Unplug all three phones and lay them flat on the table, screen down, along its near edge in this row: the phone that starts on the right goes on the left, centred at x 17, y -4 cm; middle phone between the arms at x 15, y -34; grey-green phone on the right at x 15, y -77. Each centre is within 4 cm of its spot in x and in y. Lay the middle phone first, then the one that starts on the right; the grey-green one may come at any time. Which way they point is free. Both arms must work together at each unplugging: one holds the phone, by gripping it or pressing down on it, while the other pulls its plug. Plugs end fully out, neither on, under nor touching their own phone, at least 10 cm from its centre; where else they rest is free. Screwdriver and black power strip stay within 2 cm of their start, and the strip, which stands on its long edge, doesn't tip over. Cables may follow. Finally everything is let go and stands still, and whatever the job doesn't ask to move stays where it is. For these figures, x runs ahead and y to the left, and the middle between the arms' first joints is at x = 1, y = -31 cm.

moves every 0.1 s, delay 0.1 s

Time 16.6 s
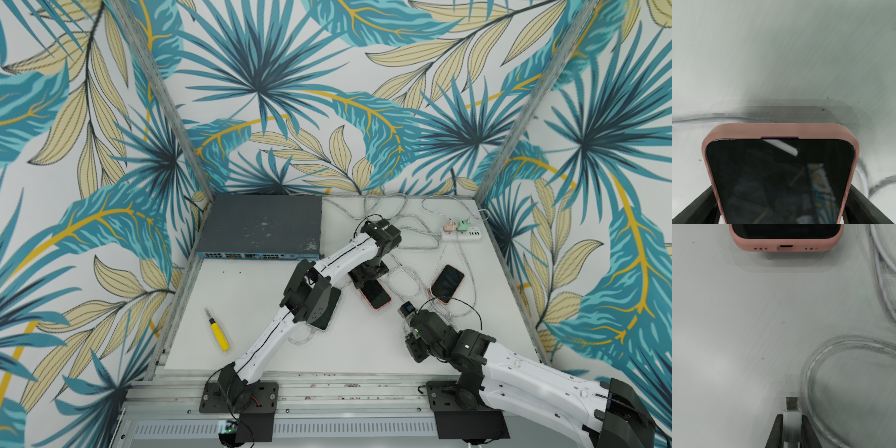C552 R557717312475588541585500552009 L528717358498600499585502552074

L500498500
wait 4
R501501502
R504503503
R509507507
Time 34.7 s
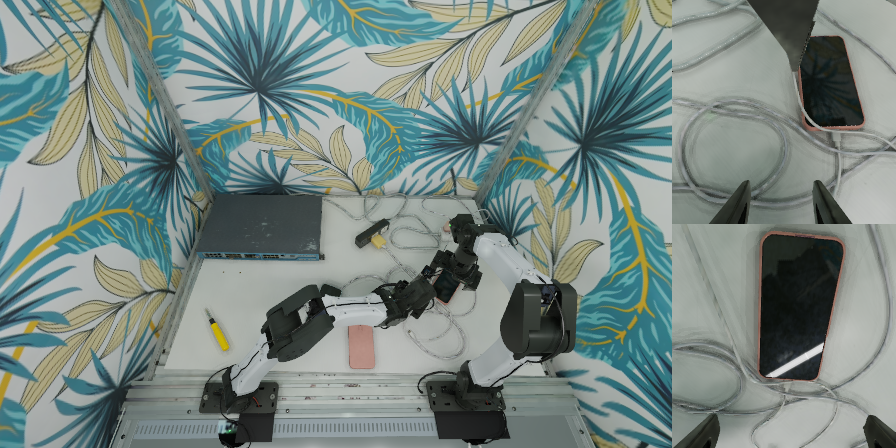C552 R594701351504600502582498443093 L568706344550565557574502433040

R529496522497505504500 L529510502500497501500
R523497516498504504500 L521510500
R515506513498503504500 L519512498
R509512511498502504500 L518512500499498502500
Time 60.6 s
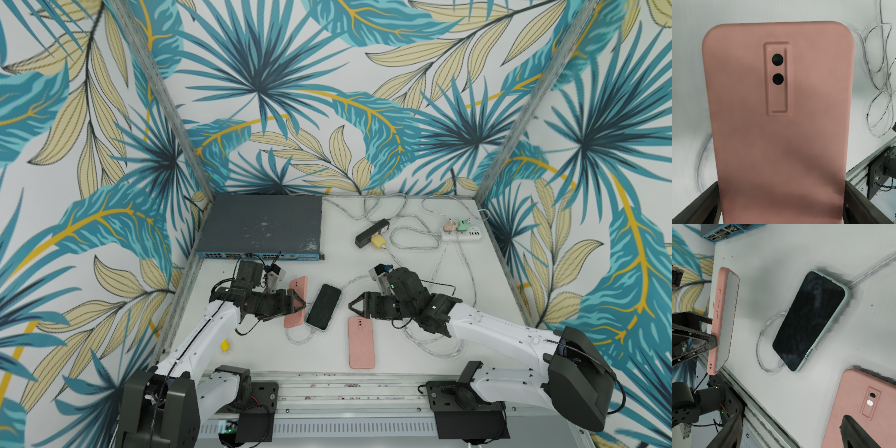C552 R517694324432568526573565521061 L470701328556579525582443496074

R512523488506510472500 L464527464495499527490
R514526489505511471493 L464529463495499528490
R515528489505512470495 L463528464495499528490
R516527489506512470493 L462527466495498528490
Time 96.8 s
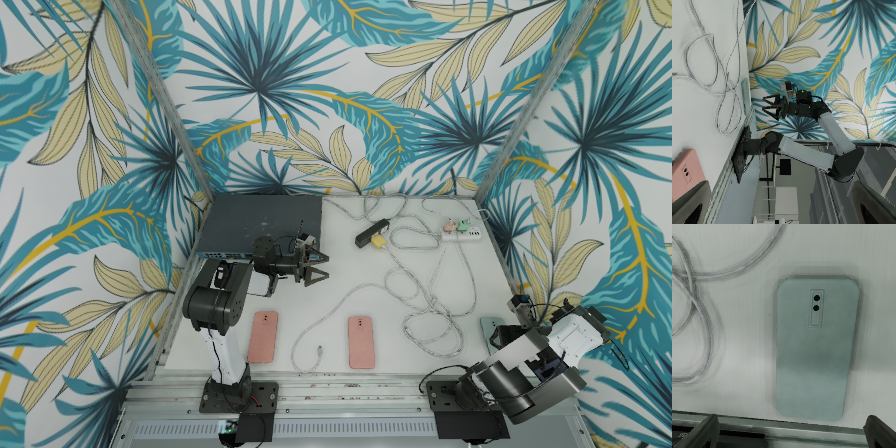C552 R625704306492597524600509499093 L497683352600500494500400501092

R516495503501499491500
R510498500500499494500
R506500500499499497500
R504500500
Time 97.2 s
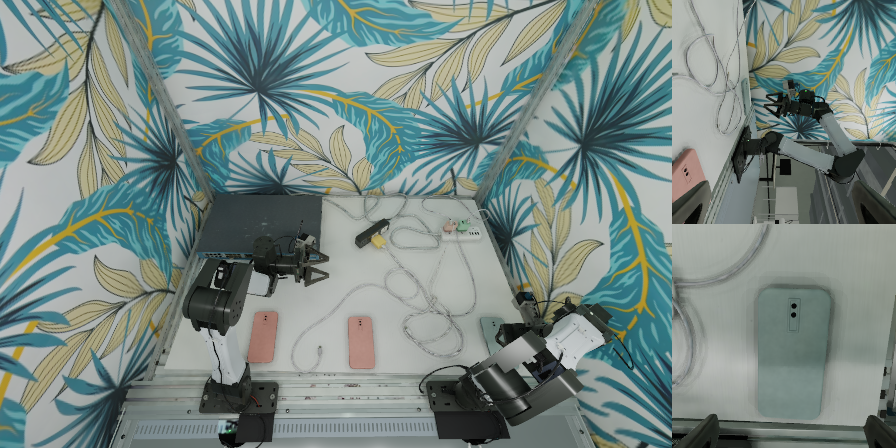C552 R629703306498597525600502500093 L497683352600500494500400501092

hold
hold
hold
R498501500
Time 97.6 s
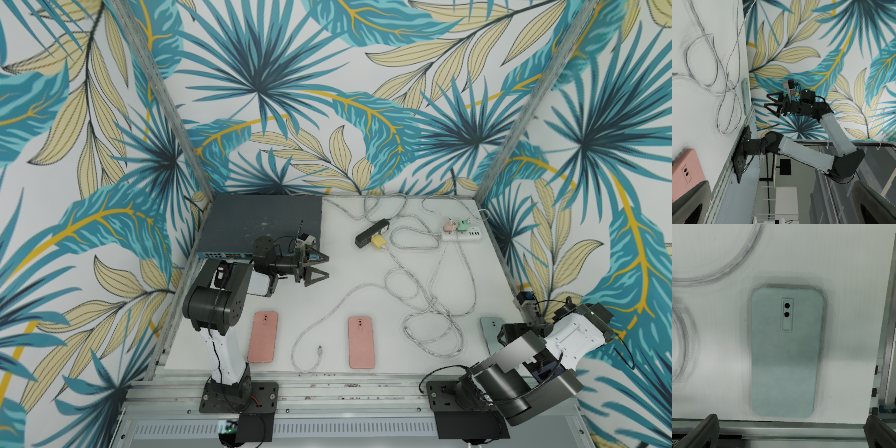C552 R630702306499597525600501500093 L497683352600500494500400501092

R498501500
hold
hold
hold
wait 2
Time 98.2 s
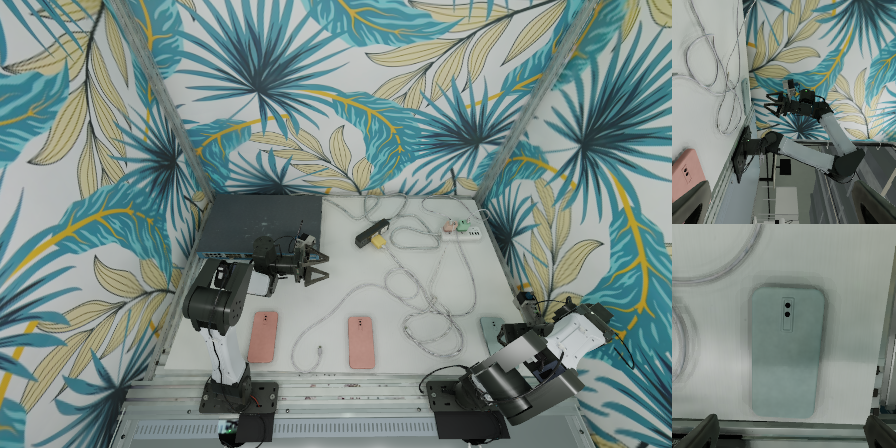C552 R629702306499597524600501500093 L497683352600500494500400501092

hold
hold
hold
hold
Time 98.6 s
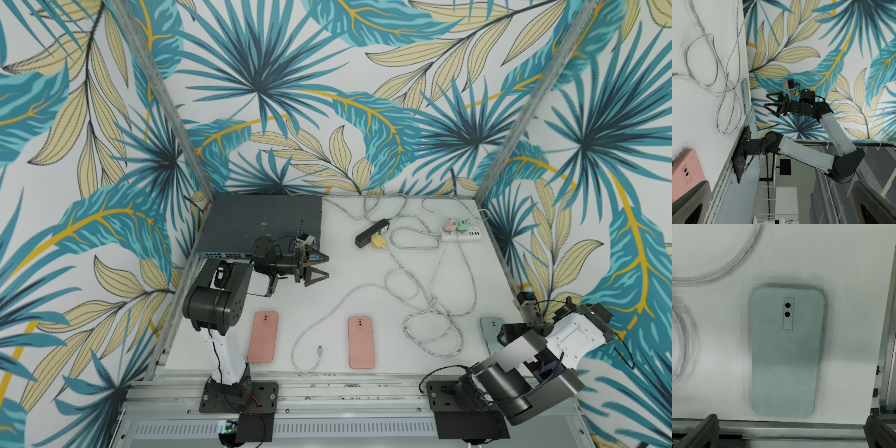C552 R629702306499597524600501500093 L497683352600500494500400501092

hold
hold
hold
hold
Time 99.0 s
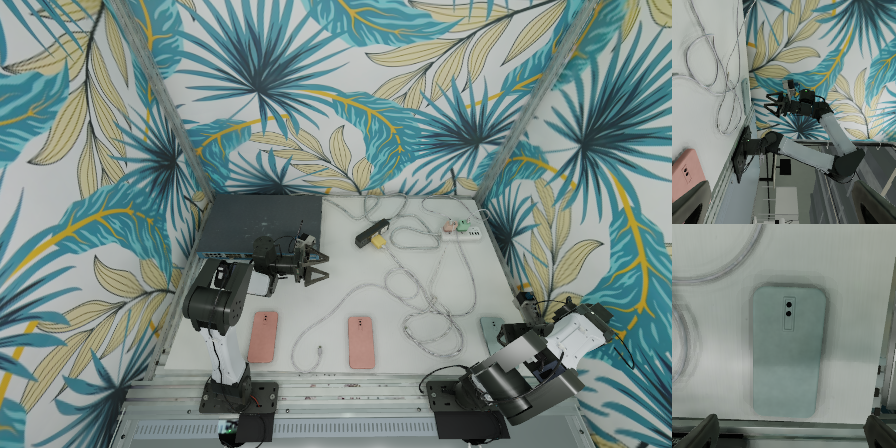C552 R629702306499597524600501500093 L497683352600500494500400501092

hold
hold
hold
hold
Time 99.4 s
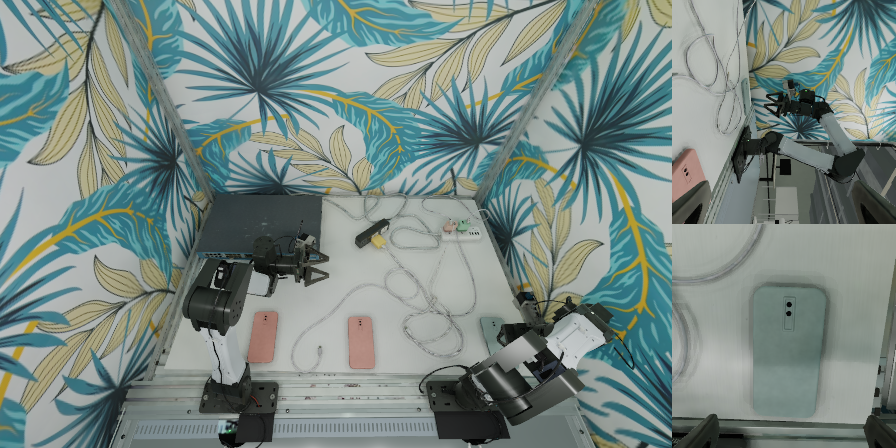C552 R629702306499597524600501500093 L497683352600500494500400501092

done
